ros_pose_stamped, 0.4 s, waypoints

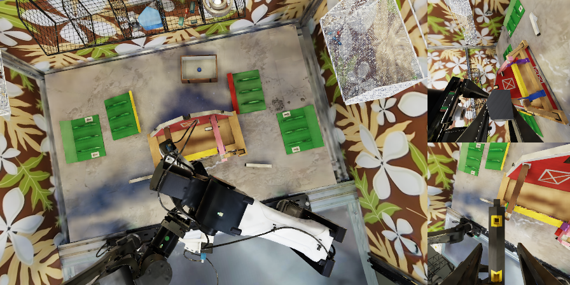R 216 32 289, 15 40 -90, 34 -88 -33, 54. L 148 17 277, 66 -66 -36, -28 24 -93, 27. Camera 248 -70 867, 8 -2 -100, -21 -98 0
right_pose: {position: {x: 0.2165, y: 0.0323, z: 0.2887}, orientation: {x: -0.963, y: -0.156, z: -0.109, w: 0.190}}
right_gripper: {position: 0.0541}
left_pose: {position: {x: 0.1477, y: 0.0174, z: 0.2773}, orientation: {x: -0.327, y: 0.758, z: -0.524, w: 0.209}}
left_gripper: {position: 0.0275}

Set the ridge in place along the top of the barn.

right_pose: {position: {x: 0.2221, y: 0.0379, z: 0.2974}, orientation: {x: -0.959, y: -0.152, z: -0.138, w: 0.195}}
right_gripper: {position: 0.0539}
left_pose: {position: {x: 0.1478, y: 0.0175, z: 0.2770}, orientation: {x: -0.327, y: 0.758, z: -0.524, w: 0.209}}
left_gripper: {position: 0.0000}
